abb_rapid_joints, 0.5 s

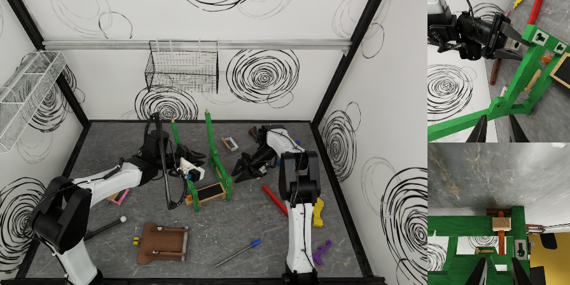R joints 4 134 107 -83 -46 65, 376 -151 84, -28 70 -66, -93 -37 0, 26. L joints -29 104 67 7 36 88, 389 -18 184, 33 -86 -39, -46 21 -86, 26. Camera -125 -53 897, 64 -1 -77, -1 -100 1
T_ROB_R: MoveAbsJ [4.2,133.8,107.2,-82.7,-46.1,64.5], vmax, fine, tool0;
T_ROB_R: g_MoveTo 26.1;
T_ROB_L: MoveAbsJ [-29.3,103.7,67.0,6.8,36.1,87.9], vmax, fine, tool0;
T_ROB_L: g_MoveTo 25.6;

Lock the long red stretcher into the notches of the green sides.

T_ROB_R: MoveAbsJ [3.7,133.2,107.7,-83.7,-45.5,64.2], vmax, fine, tool0;
T_ROB_R: g_MoveTo 26.4;
T_ROB_L: g_MoveTo 26.2;
